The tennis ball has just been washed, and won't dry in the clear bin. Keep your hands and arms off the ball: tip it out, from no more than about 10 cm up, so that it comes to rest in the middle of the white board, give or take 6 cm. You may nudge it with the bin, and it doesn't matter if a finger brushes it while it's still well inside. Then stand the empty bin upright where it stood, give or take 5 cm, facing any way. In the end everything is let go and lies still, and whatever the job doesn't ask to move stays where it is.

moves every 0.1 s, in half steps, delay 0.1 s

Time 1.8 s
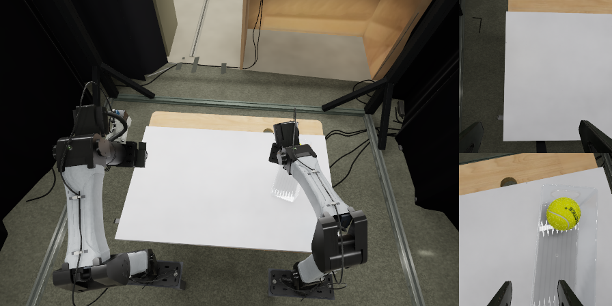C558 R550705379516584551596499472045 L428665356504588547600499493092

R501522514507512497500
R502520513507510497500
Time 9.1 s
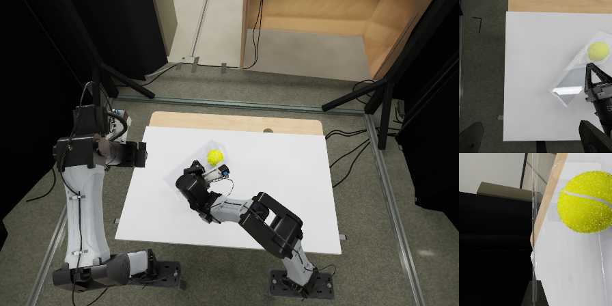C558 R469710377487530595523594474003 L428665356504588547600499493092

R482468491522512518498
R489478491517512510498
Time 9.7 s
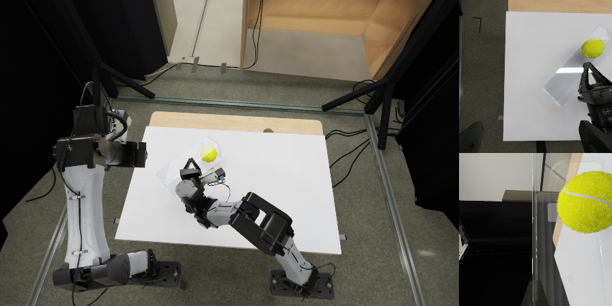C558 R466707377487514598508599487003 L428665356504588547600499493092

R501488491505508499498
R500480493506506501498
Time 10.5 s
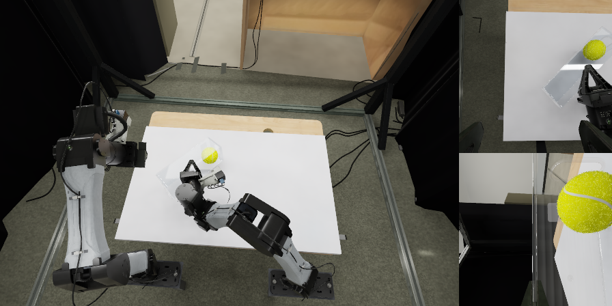C558 R466707376490512599509599489003 L428665356504588547600499493092

R497488501
R497490501
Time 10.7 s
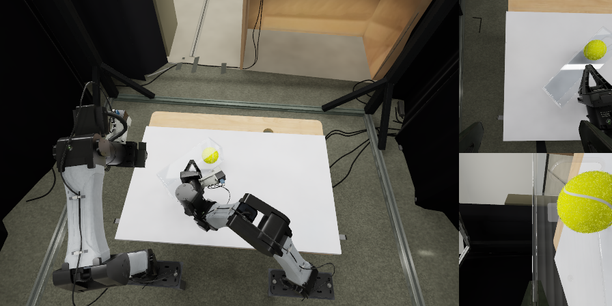C558 R466707376490512599509599489003 L428665356504588547600499493092

R497490501
R497490501
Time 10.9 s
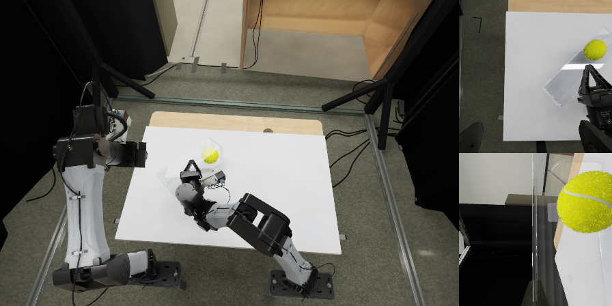C558 R466707376490512599508599489003 L428665356504588547600499493092

R497492501
R497492501
R497492501
R497492501
R497492501
R497492501
R497492501
R497492501
R497492501
R503490495508500507498
R509486489515500514498
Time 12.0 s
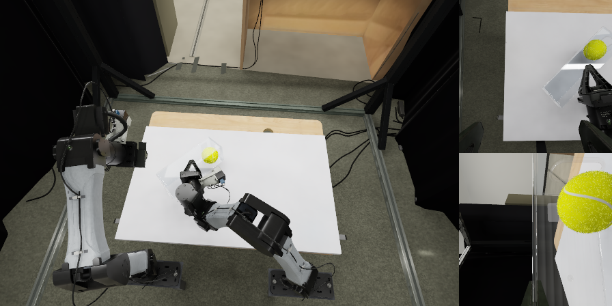C558 R466706376490511599507599490003 L428665356504588547600499493092

R515500483516500512498
R522530478511502502498
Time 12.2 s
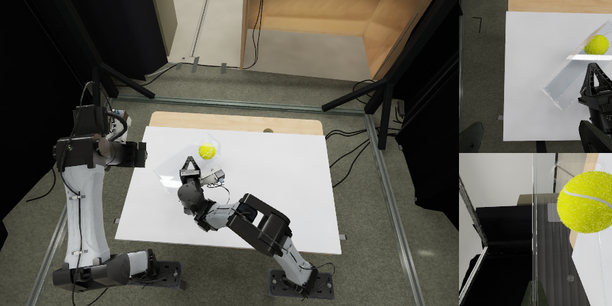C558 R466699376489501599495600498003 L428665356504588547600499493092

R519552483502502489498
R518566485498502487498
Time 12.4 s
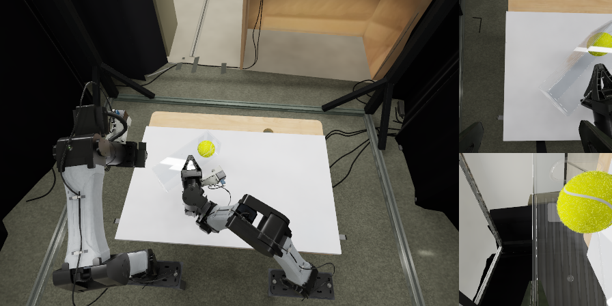C558 R467696374489494599489599504003 L428665356504588547600499493092

R518570485500502488498
R518570485500502488498
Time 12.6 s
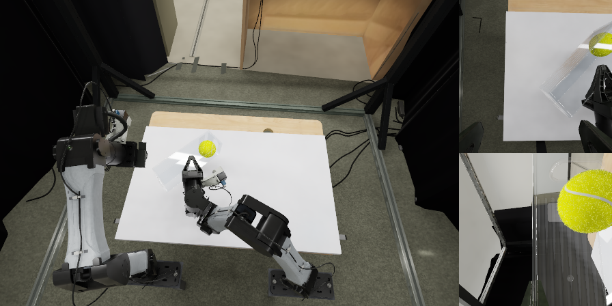C558 R468695373489491599486599507003 L428665356504588547600499493092

R514572488498502487498
R513570489497502486498
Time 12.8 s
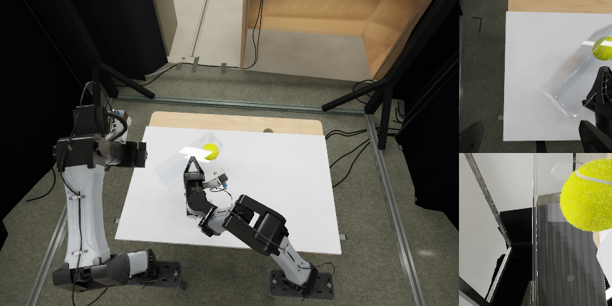C558 R469695373491488599484598511003 L428665356504588547600499493092

R511568490497500486498
R508568491494500483498
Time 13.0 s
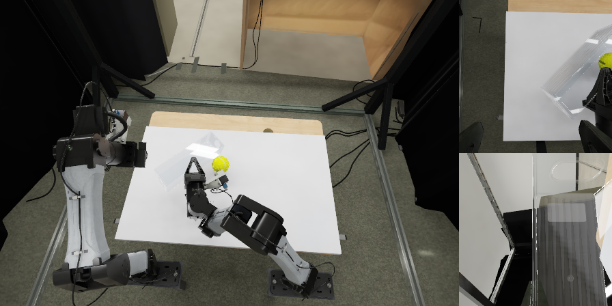C558 R470695372492485599482597513003 L428665356504588547600499493092

R504570493491500480498
R503570495491500480498
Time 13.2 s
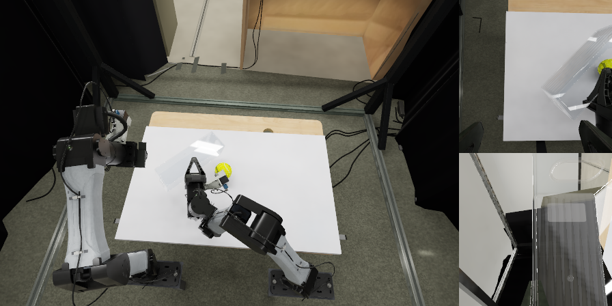C558 R470695372492484598481597514003 L428665356504588547600499493092

R503570495490498482498
R505568496490498482498
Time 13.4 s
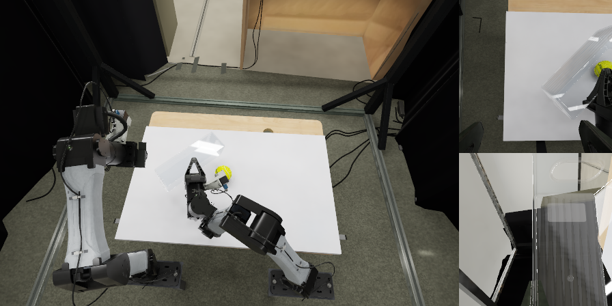C558 R470696372492484598483597514003 L428665356504588547600499493092

R505556496492498486498
R501532498495498492498
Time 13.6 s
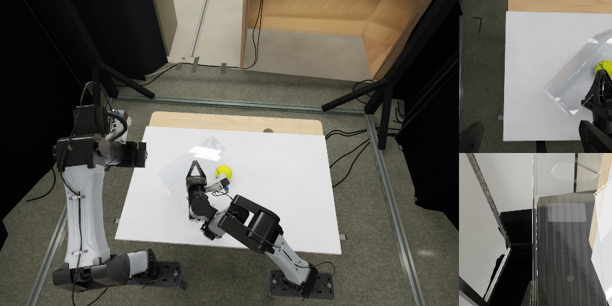C558 R471701371491487599487598511003 L428665356504588547600499493092

R498512499
hold
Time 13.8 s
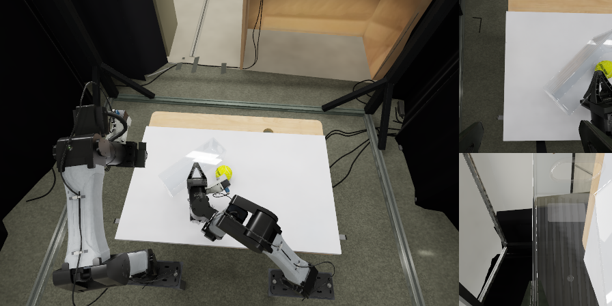C558 R471703371491489599489599510003 L428665356504588547600499493092

hold
hold
hold
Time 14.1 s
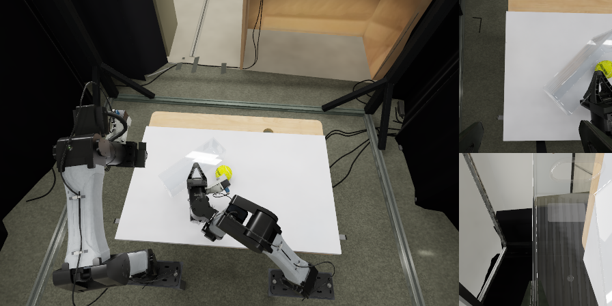C558 R471704371491489599489599510003 L428665356504588547600499493092

hold
hold
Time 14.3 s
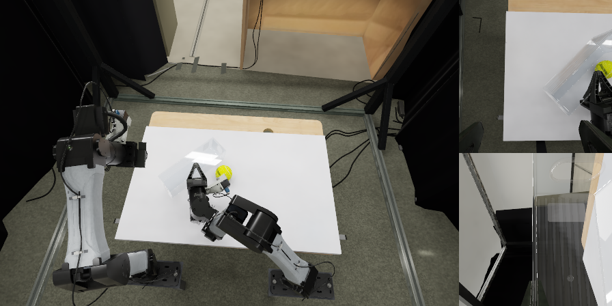C558 R471704371490489599489599510003 L428665356504588547600499493092

hold
R489488503495498497498
R476476505489496491498
R470440508484494488498
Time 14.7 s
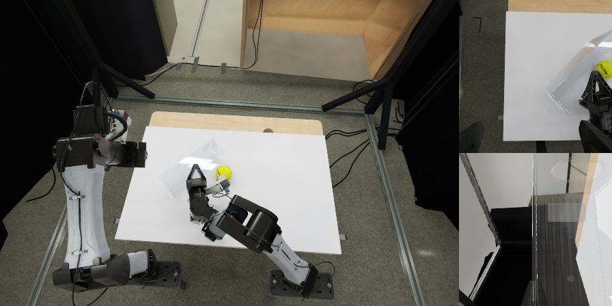C558 R470708371489495599497600505003 L428665356504588547600499493092

R463388511484490495498
R472350516488490504498
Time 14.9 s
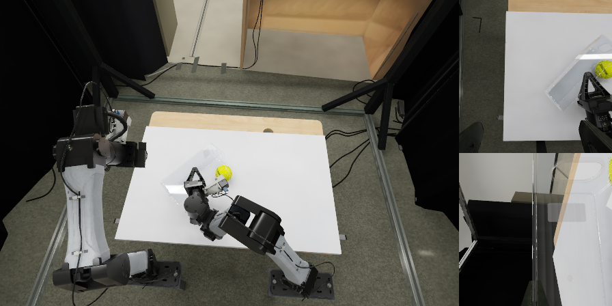C558 R468712371487508599512599494003 L428665356504588547600499493092

R483344520488490504498
R515360525486490501498
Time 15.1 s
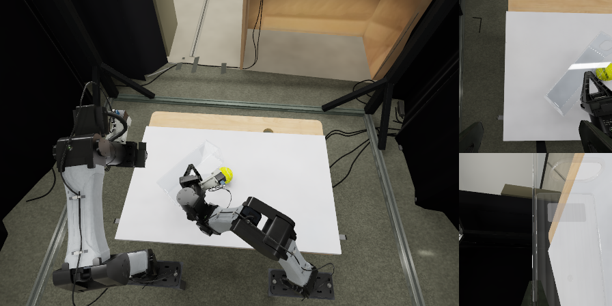C558 R465706371483517597519597486003 L428665356504588546600499493092

R543374530485492498498
R567384536488494497498
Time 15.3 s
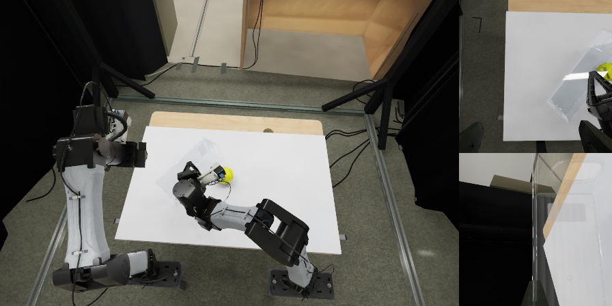C558 R467701371481527594527594478003 L428665356504588546600499493092

R573388534492494498498
R564396529496494500498
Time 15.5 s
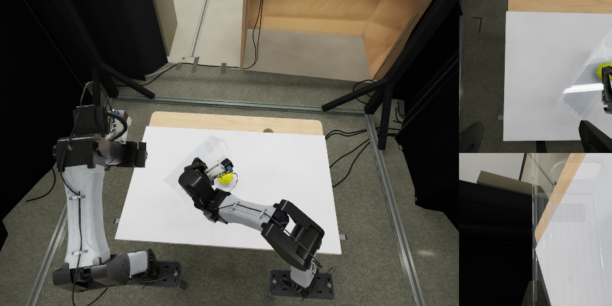C558 R473698373482536591533590471003 L428665356504588546600499493092

R564402526499492497498
R568408527499492495498
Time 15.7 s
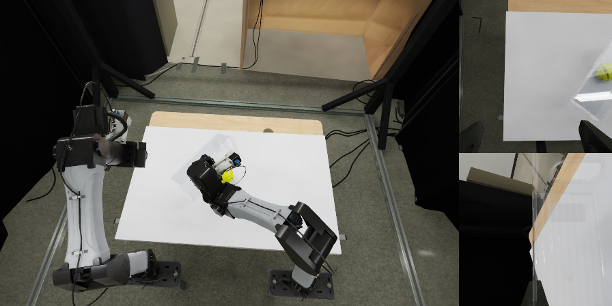C558 R480696374482542589537587466003 L428665356504588546600499493092

R578412526499492490498
R554414523507494497498
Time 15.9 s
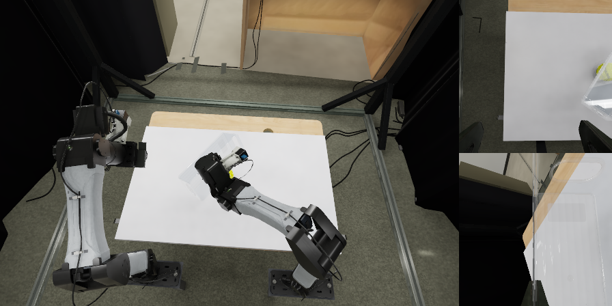C558 R486695375482549586542583462003 L428665356504588546600499493092

R554414523509494496498
R564422522505492491498
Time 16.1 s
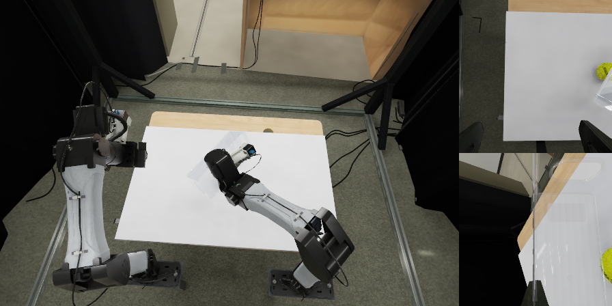C558 R491694376482551584544580460003 L428665356504588546600499493092

R582426523501492487498
R562420525509496493498
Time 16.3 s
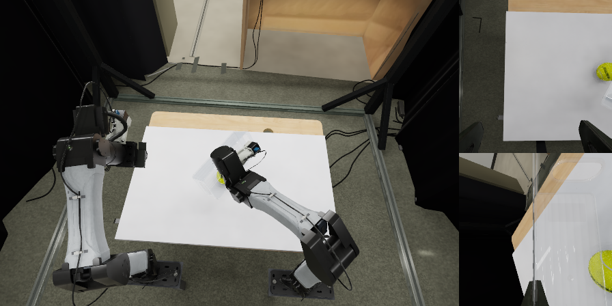C558 R497694376482557581549576457003 L428665356504588546600499493092

R557418525511494493498
R566426523509492489498
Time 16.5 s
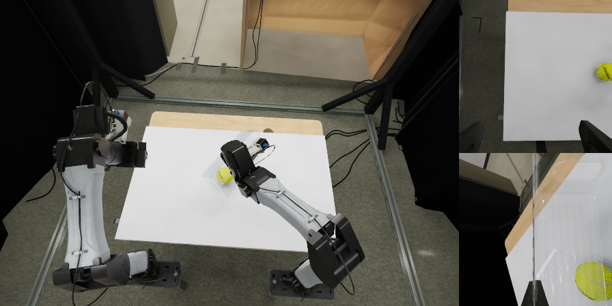C558 R503693378484559579552573456003 L428665356504588546600499493092

R582432523505490484498
R563428524511494490498
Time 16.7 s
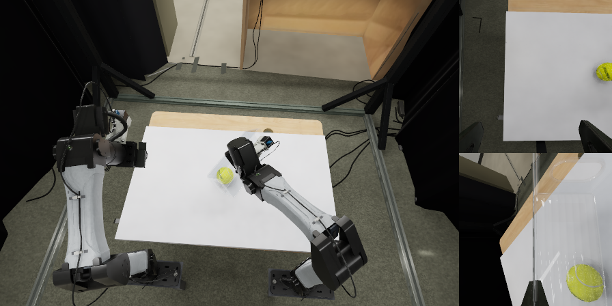C558 R508694378484563576556569454003 L428665356504588546600499493092

R558428523512492488498
R566434523509490485498
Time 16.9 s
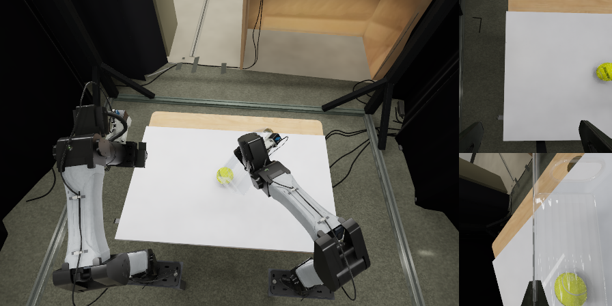C558 R514694379486566574559566453003 L428665356504588546600499493092

R583438524505490480498
R565434525511492486498
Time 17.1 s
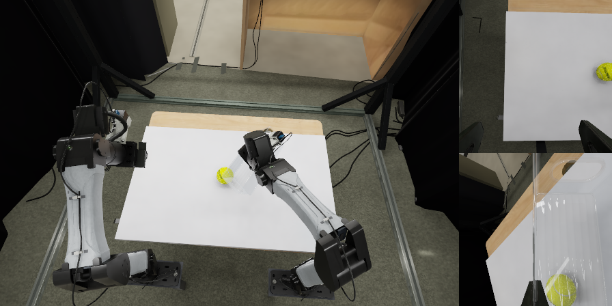C558 R519695379487570571563561452003 L428665356504588546600499493092

R560438524512490484498
R567446521508488479498
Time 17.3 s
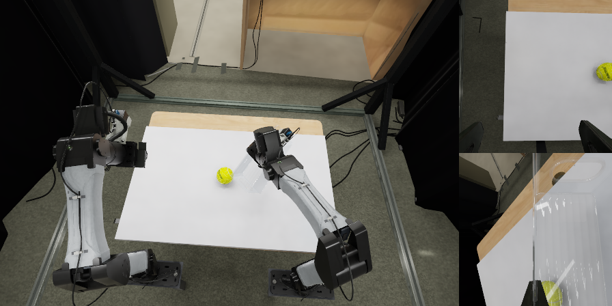C558 R525695380489572569566557451003 L428665356504588546600499493092

R582454523504488474498
R589462527504488470498
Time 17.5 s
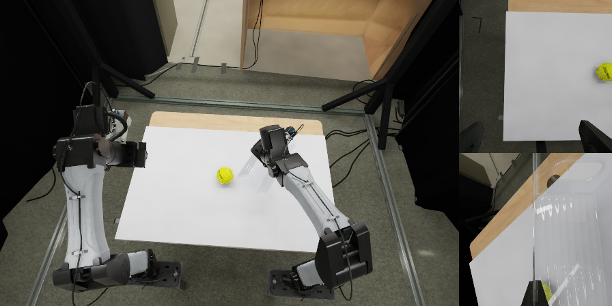C558 R530695380490574566570552451003 L428665356504588546600499493092

R586476528502484466498
R571486526501484468498
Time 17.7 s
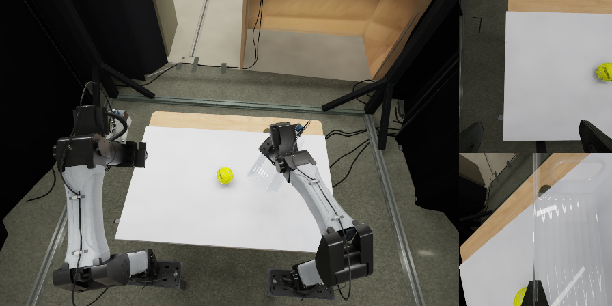C558 R537695381494576564574547452003 L428665356504588546600499493092

R566506526496484463498
R565516525494482459498
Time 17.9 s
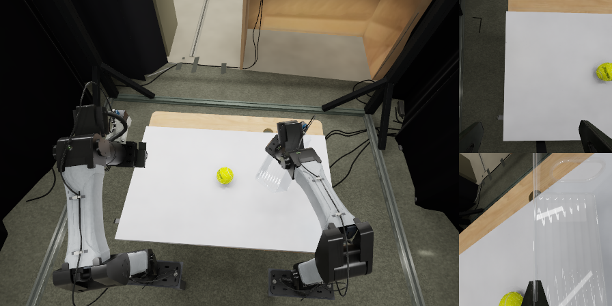C558 R543697381497579562579540453003 L428665356504588546600499493092

R554530523491484453498
R545538522491484448498
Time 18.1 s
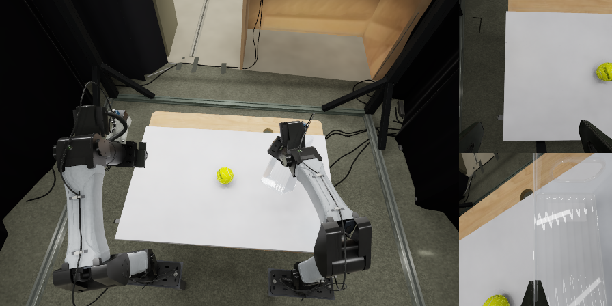C558 R546702382500581558584532456003 L428665356504588546600499493092

R533546519492486447498
R526554515493488445498
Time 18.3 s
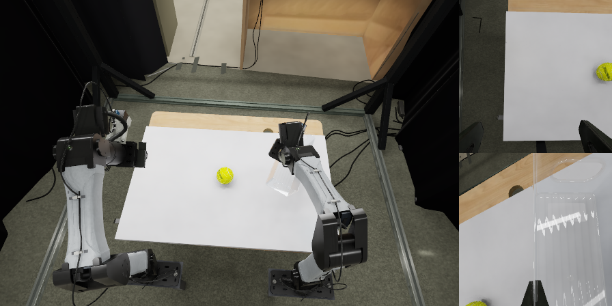C558 R548707382506584554589521458003 L428665356504588546600499493092

R519566511496490456498
R521578503497496466498
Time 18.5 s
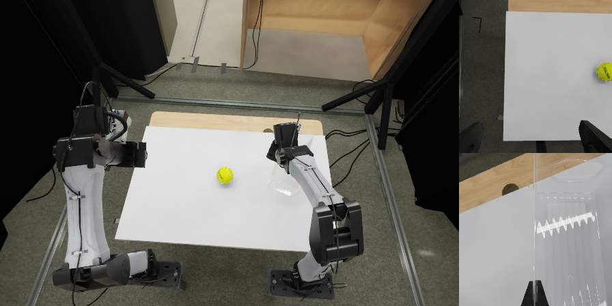C558 R548712384512584554592511463003 L428665356504588546600499493092

R527554502498502476498
R525544501500502481498
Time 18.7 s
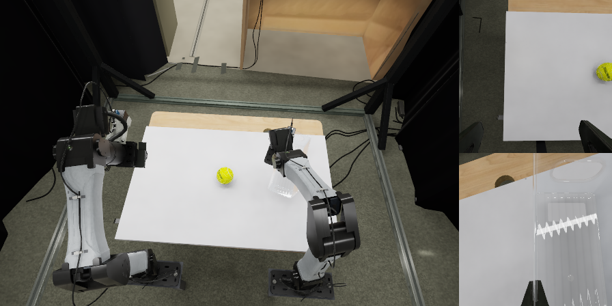C558 R548719383515584552593505464003 L428665356504588546600499493092

R520538505504502486498
R518538506504502486498
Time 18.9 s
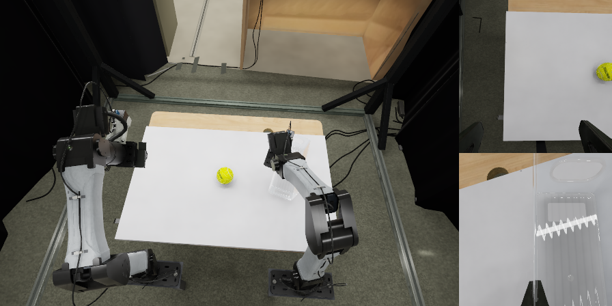C558 R549723383516584552593504465003 L428665356504588546600499493092

R519538500499504486498
R518520501501504487498
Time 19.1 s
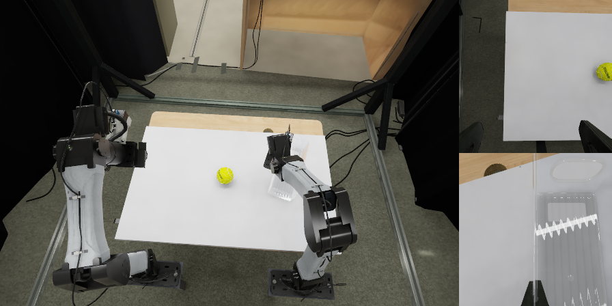C558 R549726384517583553594503465003 L428665356504588546600499493092

R517514499499504490498
R515512498498504492538
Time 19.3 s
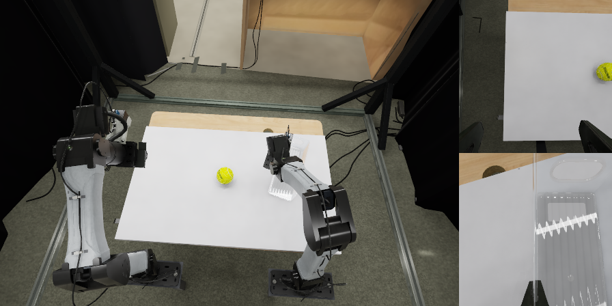C558 R549727384518582554593503465003 L428665356504588546600499493092

R515512498498504492538
R515512498498502492522
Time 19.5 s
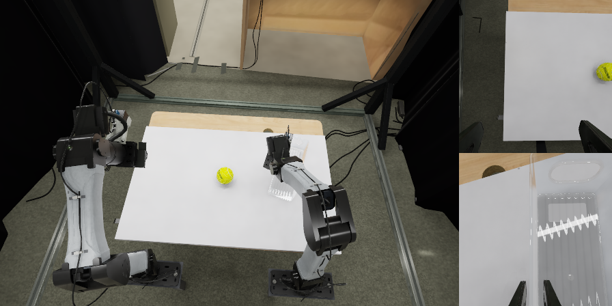C558 R549727384518582554593502465029 L428665356504588546600499493092

R515512498498502492500
R513508498498502492500
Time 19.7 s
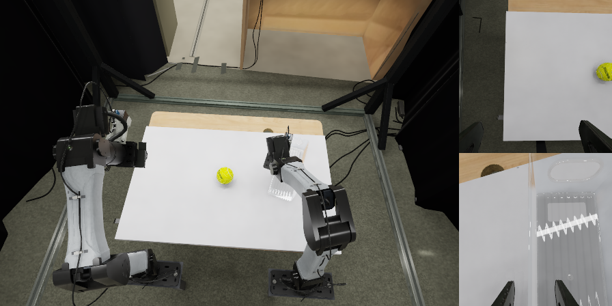C558 R550727384519582553593502464040 L428665356504588546600499493092

R512502500499502495500
R505480496
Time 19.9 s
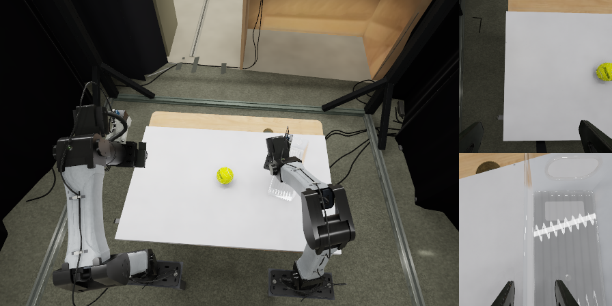C558 R550728383521582553593500464040 L428665356504588546600499493092

R499458490
R492420479
